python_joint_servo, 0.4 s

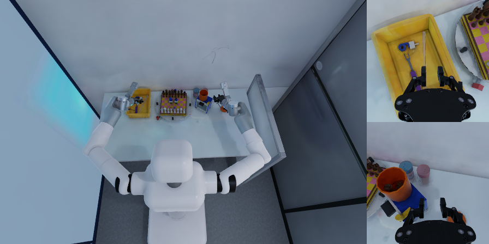R joints 58 52 -55 -81 73 38 -7, 654 -288 193, 78 23 -58, 28 -96 0, 30. L joints -70 47 68 -71 -75 49 1, 650 283 152, 64 -21 -74, -31 -95 0, 21. Camera -175 -29 1339, 47 -1 -88, 0 -100 1
right.servo_j([1.010, 0.909, -0.965, -1.412, 1.275, 0.665, -0.118])
right.gripper.move(0.030)
left.servo_j([-1.229, 0.815, 1.193, -1.231, -1.312, 0.847, 0.026])
left.gripper.move(0.021)

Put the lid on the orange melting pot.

right.servo_j([0.892, 0.948, -0.987, -1.359, 1.228, 0.475, -0.073])
left.gripper.move(0.022)
